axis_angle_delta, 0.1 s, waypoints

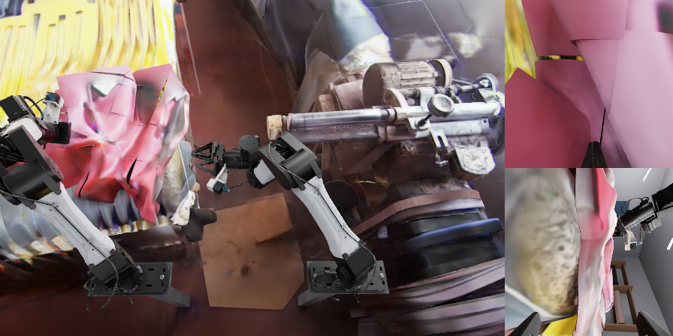R 367 139 -1, 5 100 -5, 1 5 100, 78. L 453 572 41, 58 11 -80, -4 -99 -16, 0. Camera -123 -27 887, 46 -1 -89, -1 -100 1

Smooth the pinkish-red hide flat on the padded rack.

right position: 0.0 0.0 0.0; rotation: 0.95 0.30 -0.05 0.4; gripper: 8.0
left position: -0.1 -3.1 -0.6; rotation: -0.83 0.25 -0.51 6.4
